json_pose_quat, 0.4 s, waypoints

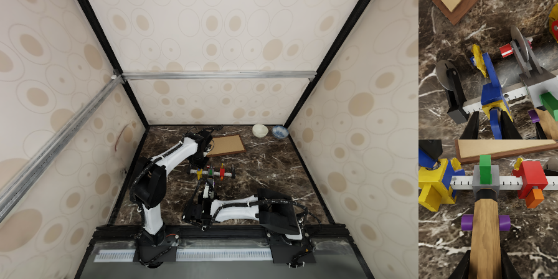R 194 61 57, 79 -6 -61, -9 -100 -2, 28. L 315 118 112, 4 1 -100, -51 -86 -3, 26. Camera -55 64 799, 63 -1 -77, -1 -100 0
{"right": {"position": [0.194, 0.061, 0.057], "rotation": [0.012, 0.896, -0.046, 0.441], "gripper": 0.028}, "left": {"position": [0.315, 0.118, 0.112], "rotation": [0.008, -0.964, 0.266, -0.019], "gripper": 0.026}}

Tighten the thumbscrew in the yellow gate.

{"right": {"gripper": 0.000}, "left": {"position": [0.308, 0.116, 0.113], "rotation": [-0.003, -0.973, 0.231, -0.008], "gripper": 0.024}}
